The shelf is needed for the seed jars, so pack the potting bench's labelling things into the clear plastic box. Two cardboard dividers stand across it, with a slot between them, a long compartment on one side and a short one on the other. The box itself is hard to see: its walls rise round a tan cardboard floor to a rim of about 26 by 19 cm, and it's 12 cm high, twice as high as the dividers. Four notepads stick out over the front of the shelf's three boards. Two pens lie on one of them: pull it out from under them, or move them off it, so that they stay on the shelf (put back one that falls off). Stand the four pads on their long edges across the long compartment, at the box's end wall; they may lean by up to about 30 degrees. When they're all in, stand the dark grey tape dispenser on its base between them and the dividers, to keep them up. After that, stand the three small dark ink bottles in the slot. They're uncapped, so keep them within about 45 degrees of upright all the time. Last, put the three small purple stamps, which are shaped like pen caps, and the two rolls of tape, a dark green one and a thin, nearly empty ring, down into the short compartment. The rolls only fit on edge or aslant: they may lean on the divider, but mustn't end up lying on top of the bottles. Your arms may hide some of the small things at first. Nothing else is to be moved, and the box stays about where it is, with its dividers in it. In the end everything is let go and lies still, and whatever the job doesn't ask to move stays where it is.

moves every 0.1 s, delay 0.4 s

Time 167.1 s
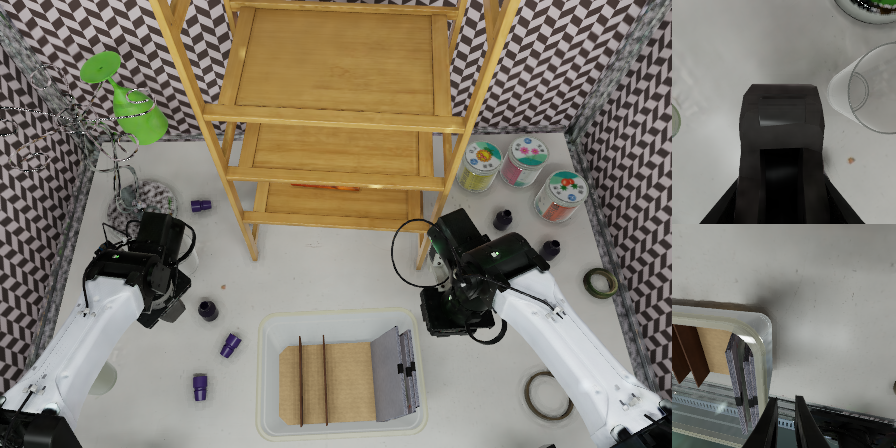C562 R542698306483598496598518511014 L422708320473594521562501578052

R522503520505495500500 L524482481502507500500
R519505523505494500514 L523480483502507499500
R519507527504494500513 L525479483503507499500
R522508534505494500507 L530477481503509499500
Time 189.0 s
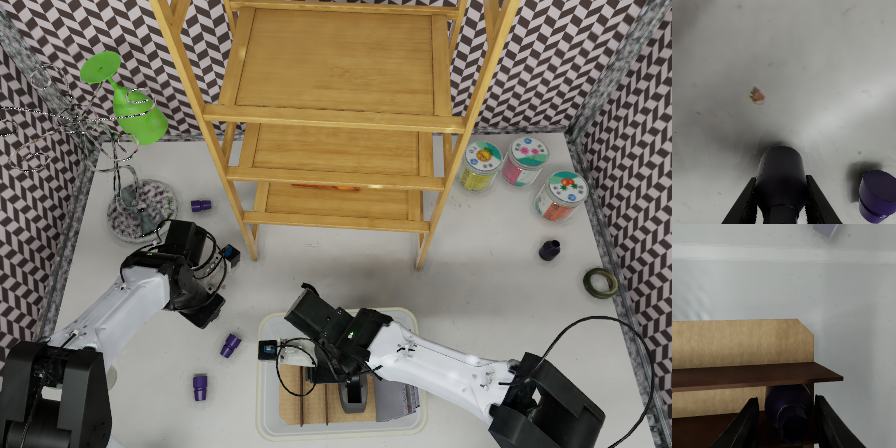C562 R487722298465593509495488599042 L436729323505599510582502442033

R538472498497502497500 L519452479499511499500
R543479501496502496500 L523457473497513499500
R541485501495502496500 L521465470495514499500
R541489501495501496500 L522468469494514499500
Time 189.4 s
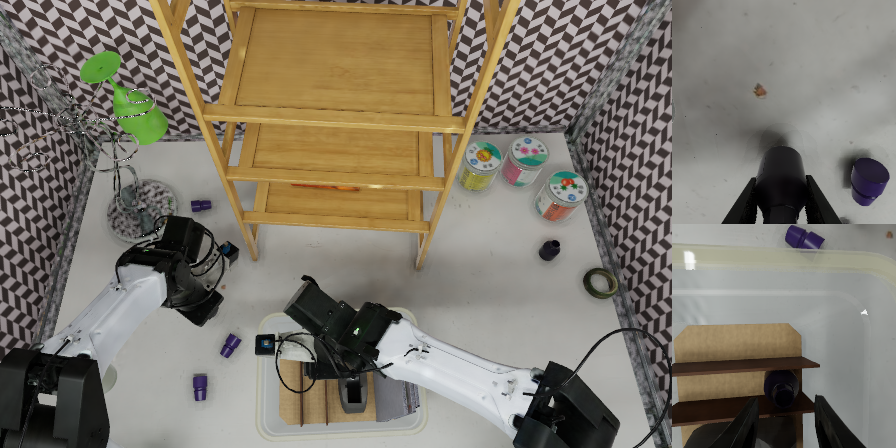C562 R488710298462592511496486599042 L437721322505599511581503441033

R541490501495500497500 L523467469495515499500
R542491503495500498500 L525466469496515498500
R530497499495499498500 L517475476496512498500
R530500500494499498500 L517478476496511498500
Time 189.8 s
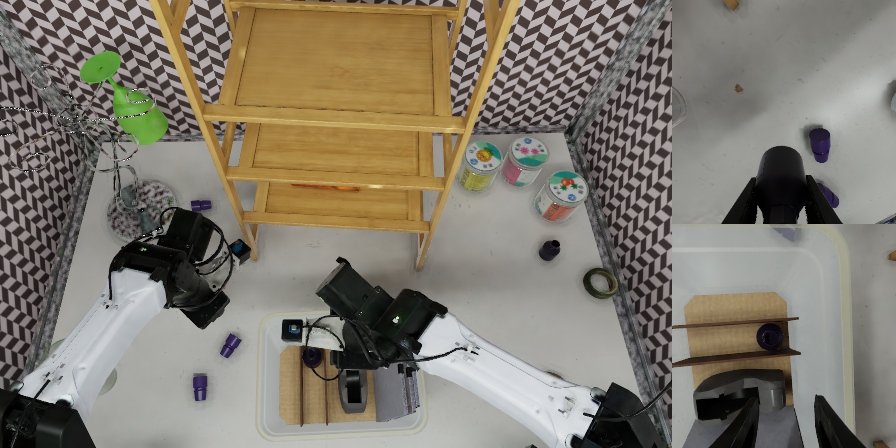C562 R501701301464592513501487599042 L444709316507599510573502432033

R532503502494499498500 L519479475496513499500
R539501506494500498500 L525475471497515498500
R530500504495500499500 L520478477498512498500
R529502503495498499500 L519482477497511498500
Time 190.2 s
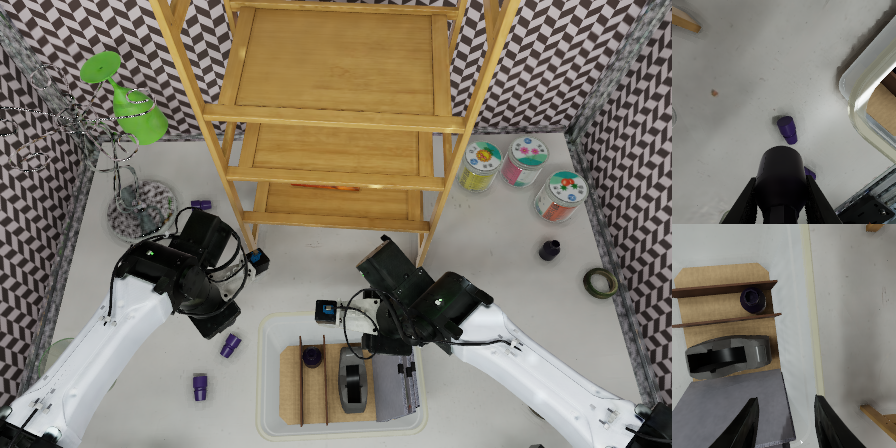C562 R511697305465593513504487599042 L451701310509599507564500423033

R530503506495498500500 L520487476497512498500
R535502510495499500500 L526488473496514498500
R528501509496499500500 L522490478497512498500
R525502508496498501506 L522494479497511498500
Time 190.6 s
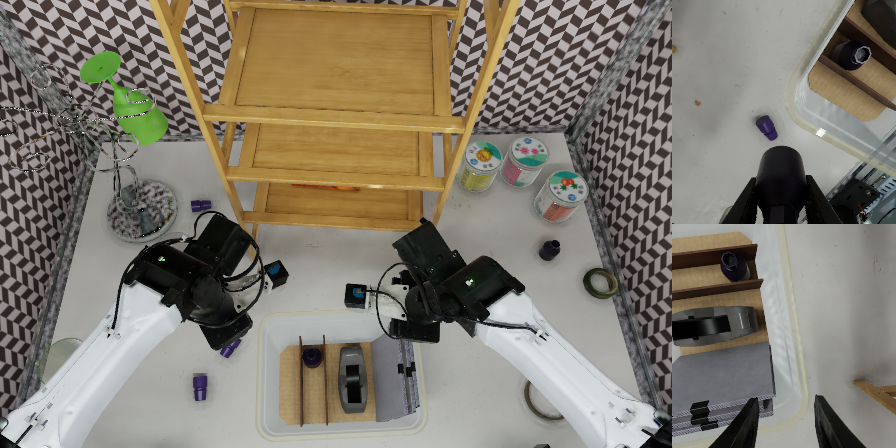C562 R523696310467594513508489599042 L458695304510599505554499416033

R527505510495498501506 L523499479497511498500
R533508513494499501500 L528502475497513499500
R526510510494499500500 L523503480497510499500
R525511509494498501500 L522509481496510499500
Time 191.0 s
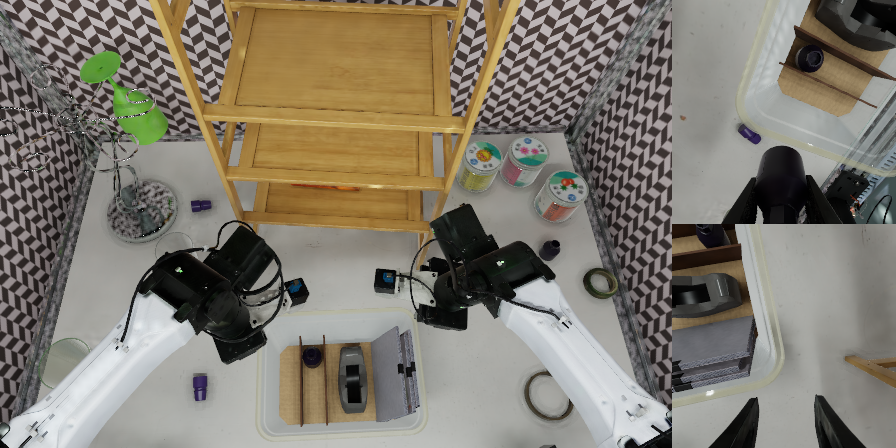C562 R533696315468594513511490599043 L465693299511599502544497410033

R526511510494498501500 L522515482496510499500
R532511514494499502500 L525521480496511499500
R526511511495499502500 L522519482496509499500
R524512509494498502508 L521522484496509499500
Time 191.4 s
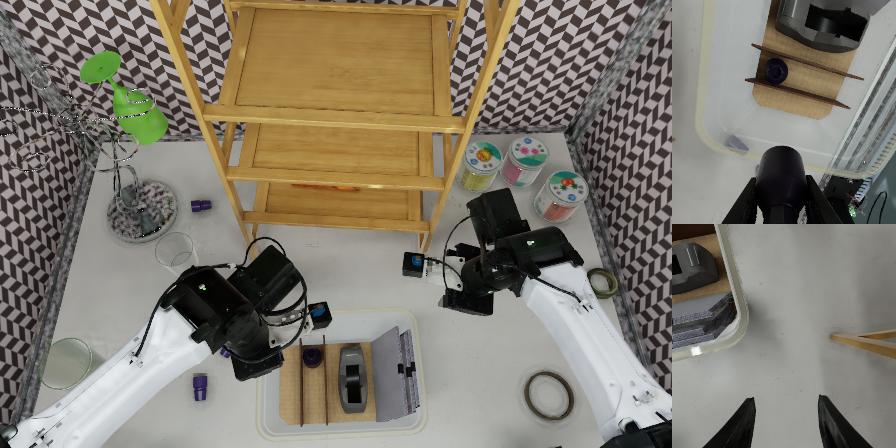C562 R544696320469594514514490598047 L472693292512599500531496405033

R525512510494498503508 L521524484496509499500
R531513514494499503505 L523529481496511499500
R525513510494500503500 L519524484496509499500
R524514508494499503500 L517525487497508499500
